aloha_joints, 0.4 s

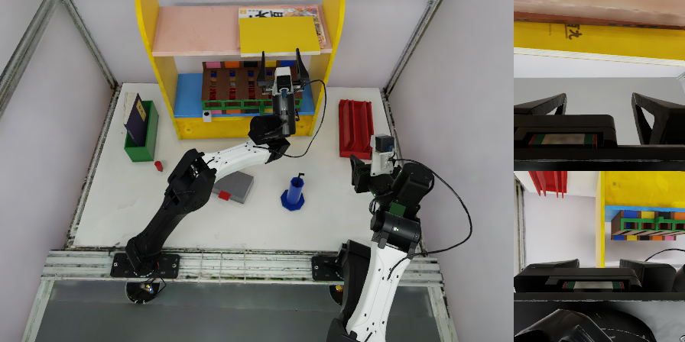R joints -20 30 51 -44 -29 -11, 216 -300 310, 93 17 -33, -17 98 0, 50. L joints -53 135 116 79 -43 41, 416 -82 456, 75 10 65, -5 99 -9, 79. Camera -198 -24 969, 49 -1 -87, 1 -100 1
[-0.927, 2.364, 2.030, 1.373, -0.745, 0.724, 0.85, -0.349, 0.522, 0.897, -0.770, -0.503, -0.199, 0.54]

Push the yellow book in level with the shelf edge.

[-0.828, 2.539, 2.278, 1.220, -0.633, 0.678, 0.86, -0.349, 0.522, 0.897, -0.770, -0.503, -0.199, 0.54]
